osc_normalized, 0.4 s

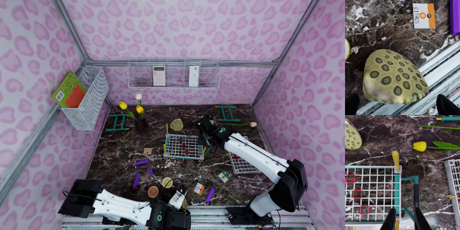R 330 -116 186, 53 -7 -84, -8 -100 3, 22. L 36 44 65, 40 -34 -86, -57 -82 6, 92. Camera -81 59 886, 63 1 -77, 0 -100 -1

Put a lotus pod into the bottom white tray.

[-0.113, -0.104, 0.186, 0.026, 0.097, 0.213, 0.52, 0.058, -0.037, -0.138, 0.005, 0.005, 0.006, -0.99]
